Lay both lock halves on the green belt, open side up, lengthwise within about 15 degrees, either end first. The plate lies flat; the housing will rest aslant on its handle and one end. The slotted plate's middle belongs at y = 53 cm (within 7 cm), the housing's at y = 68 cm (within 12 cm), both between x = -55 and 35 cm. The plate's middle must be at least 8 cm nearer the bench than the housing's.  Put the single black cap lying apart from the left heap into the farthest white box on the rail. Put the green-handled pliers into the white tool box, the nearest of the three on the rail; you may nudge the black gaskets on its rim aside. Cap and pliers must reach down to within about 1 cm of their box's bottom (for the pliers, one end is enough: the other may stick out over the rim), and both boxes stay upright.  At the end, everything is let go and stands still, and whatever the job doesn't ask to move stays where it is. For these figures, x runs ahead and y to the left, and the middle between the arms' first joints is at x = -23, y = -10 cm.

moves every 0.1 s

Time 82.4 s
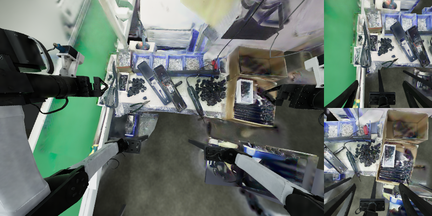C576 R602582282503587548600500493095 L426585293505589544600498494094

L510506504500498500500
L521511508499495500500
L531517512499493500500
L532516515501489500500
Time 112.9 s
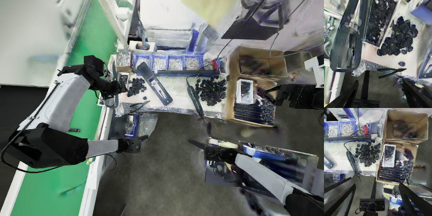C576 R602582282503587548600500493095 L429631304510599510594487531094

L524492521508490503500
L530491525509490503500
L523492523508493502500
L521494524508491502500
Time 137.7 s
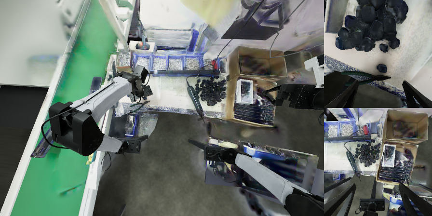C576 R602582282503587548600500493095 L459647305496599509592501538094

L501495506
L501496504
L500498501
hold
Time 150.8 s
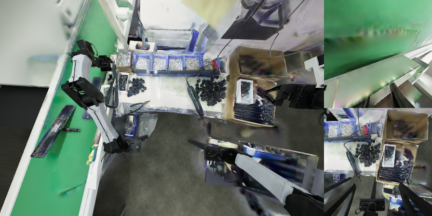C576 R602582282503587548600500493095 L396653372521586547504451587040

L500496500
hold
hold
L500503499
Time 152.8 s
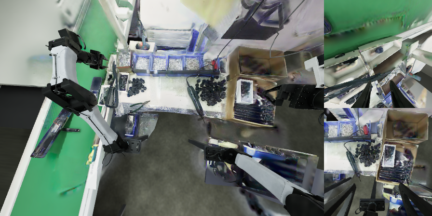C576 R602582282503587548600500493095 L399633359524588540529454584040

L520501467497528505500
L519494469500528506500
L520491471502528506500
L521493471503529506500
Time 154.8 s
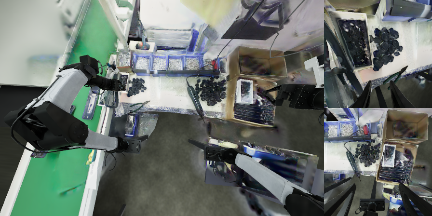C576 R602582282503587548600500493095 L428637314532593517593472478040

L517507478510528505500
L518508477509527504500
L518509477509527504500
L518509477509527504500
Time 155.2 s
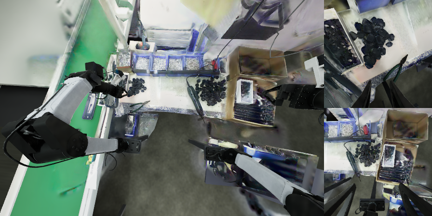C576 R602582282503587548600500493095 L433639306533593516585479452040

L518509477509527504500
L517508477509527504500
L517509476509527504500
L516509477508525504500
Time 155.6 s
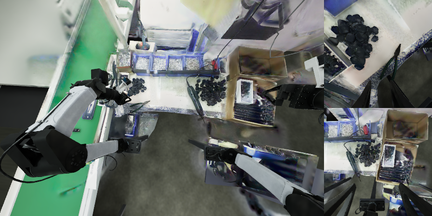C576 R602582282503587548600500493095 L439641298533593515570487430040

L515508480507522504500
L513507484506519503500
L508506490504513502500
L506506491502510501500
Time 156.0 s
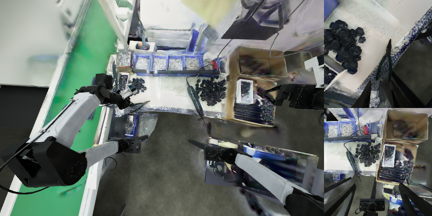C576 R602582282503587548600500493095 L443642294532594515556494418040

L506506491502509501500
L507506489501509500500
L507506489501509500500
L506505490501508500500
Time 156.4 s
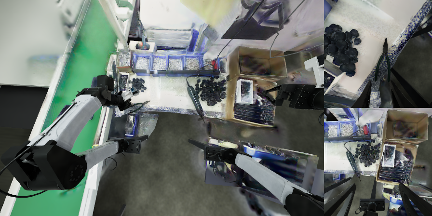C576 R602582282503587548600500493095 L444642292532594515549498413040

L507506489501508500500
L506505490501507500500
L504505493500505500500
L503504495
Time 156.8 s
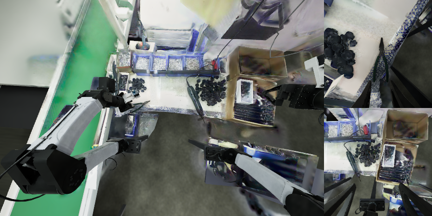C576 R602582282503587548600500493095 L445643290531594515544500410040

L502505496
L502505496
L502504496
L502504496
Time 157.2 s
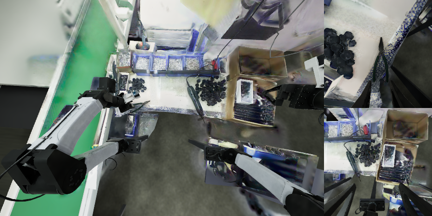C576 R602582282503587548600500493095 L445643290531594515543500410040

L502503497
L502502498
L502501499
L502500499
L502501499
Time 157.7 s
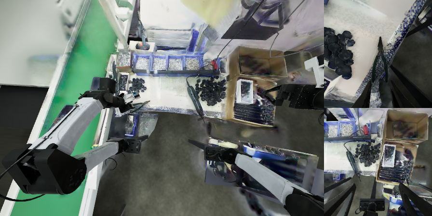C576 R602582282503587548600500493095 L445644289531594514543499410040

hold
hold
hold
hold
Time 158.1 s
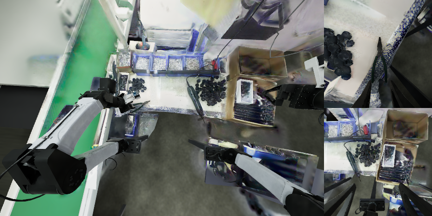C576 R602582282503587548600500493095 L446644289532594514543499410040

hold
L501505499500499499532
L502510499499500499532
L502517499499500499516
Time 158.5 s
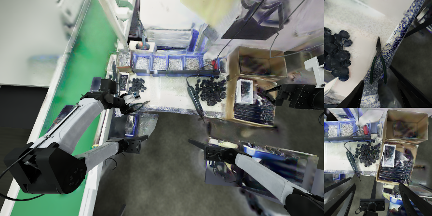C576 R602582282503587548600500493095 L446646288533594513543498410071

L502520500
L501520501
L501517504
L500514506503499499500
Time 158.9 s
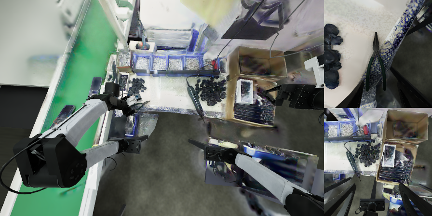C576 R602582282503587548600500493095 L447652287533594511542496409071

L500513506503499499500
L500511505
L499506506
L499505506
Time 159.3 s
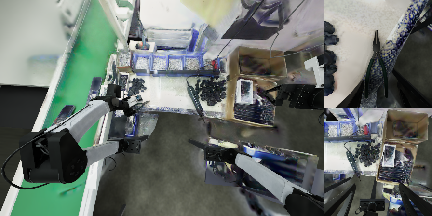C576 R602582282503587548600500493095 L447656287534593513542497409071

L499506506
L499508504
L499509504
L499506504
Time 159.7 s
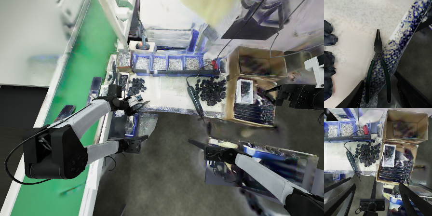C576 R602582282503587548600500493095 L447658288534593513542497409071

L499503503
L499501502
L499500501
hold
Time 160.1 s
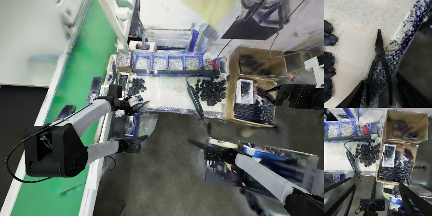C576 R602582282503587548600500493095 L447659289534593514542498409071

hold
L499500501500499500460
L499500501500499500460
L500500500499499500460
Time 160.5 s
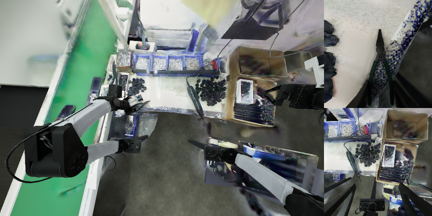C576 R602582282503587548600500493095 L447659289534593514542498409051

L500500500499499500460
L500500500499499500460
L499500500500499500460
L500494500
